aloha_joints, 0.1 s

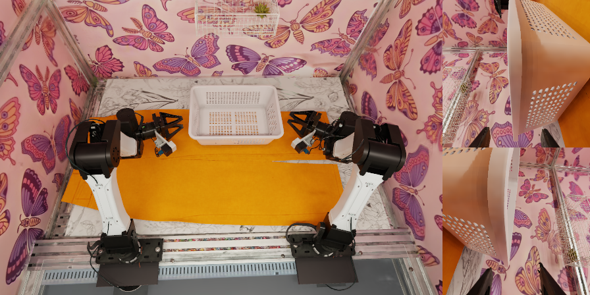R joints -15 119 45 64 -73 -103, 423 -255 120, 53 85 -4, -4 7 100, 48. L joints 2 120 51 59 73 103, 421 163 106, 33 -94 -6, -1 6 -100, 46. Camera -126 35 871, 50 -3 -87, -3 -100 1
[0.034, 2.097, 0.896, 1.032, 1.271, 1.791, 0.50, -0.270, 2.071, 0.793, 1.116, -1.280, -1.804, 0.52]

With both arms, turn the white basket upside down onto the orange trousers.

[0.029, 2.109, 0.905, 1.006, 1.302, 1.820, 0.50, -0.261, 2.099, 0.794, 1.071, -1.311, -1.821, 0.53]
